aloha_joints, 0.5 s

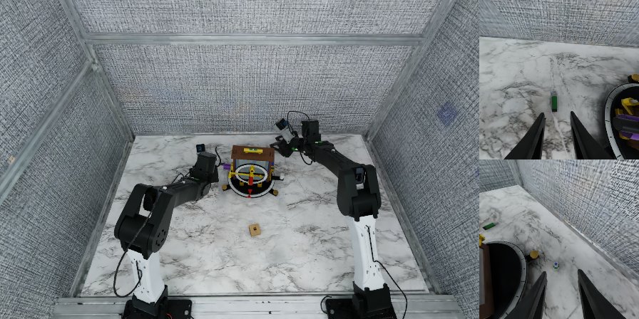R joints 10 141 113 -8 -34 -25, 614 -98 96, 56 67 -49, 78 -62 4, 43. L joints -19 110 63 6 -20 -18, 488 193 77, 78 8 -62, 12 -99 3, 37. Camera -119 60 885, 63 0 -78, -1 -100 0
[-0.331, 1.927, 1.099, 0.104, -0.341, -0.319, 0.39, 0.175, 2.465, 1.979, -0.148, -0.602, -0.440, 0.45]

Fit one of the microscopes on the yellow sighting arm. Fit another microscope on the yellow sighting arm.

[-0.336, 1.947, 1.091, 0.086, -0.355, -0.323, 0.40, 0.180, 2.478, 1.984, -0.175, -0.637, -0.438, 0.47]
